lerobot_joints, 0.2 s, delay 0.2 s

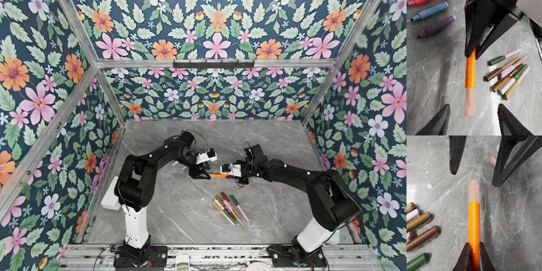R joints 25 98 53 -11 -32 -59, 317 -55 83, 19 68 -71, 97 -1 25, 14. L joints -22 112 79 -44 49 57, 322 41 104, -16 -73 -66, -97 0 24, 56. Camera -113 57 903, 64 1 -77, 0 -100 -1
{"right_j1.pos": 25.4, "right_j2.pos": 97.7, "right_j3.pos": 53.2, "right_j4.pos": -11.4, "right_j5.pos": -32.3, "right_j6.pos": -59.2, "right_grip.pos": 15, "left_j1.pos": -21.6, "left_j2.pos": 112.3, "left_j3.pos": 78.7, "left_j4.pos": -44.3, "left_j5.pos": 48.6, "left_j6.pos": 56.7, "left_grip.pos": 60}

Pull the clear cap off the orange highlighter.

{"right_j1.pos": 26.2, "right_j2.pos": 98.5, "right_j3.pos": 53.4, "right_j4.pos": -10.4, "right_j5.pos": -34.1, "right_j6.pos": -58.8, "right_grip.pos": 0, "left_j1.pos": -23.0, "left_j2.pos": 115.1, "left_j3.pos": 78.1, "left_j4.pos": -43.1, "left_j5.pos": 46.2, "left_j6.pos": 54.9, "left_grip.pos": 61}
